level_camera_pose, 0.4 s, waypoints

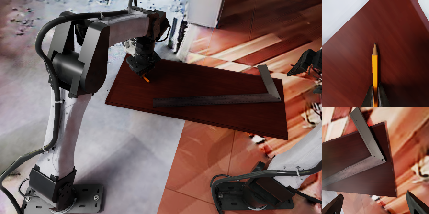R 421 479 398, -24 94 25, 85 33 -40, 92. L -63 596 527, -13 98 14, 78 2 63, 7. Camera 617, 1 84 54, 100 -1 0
R605620350476594525585533460092 L484649382487598514578502563007

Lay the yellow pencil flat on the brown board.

R606620349477594524586531459091 L484649382487598514578502563000
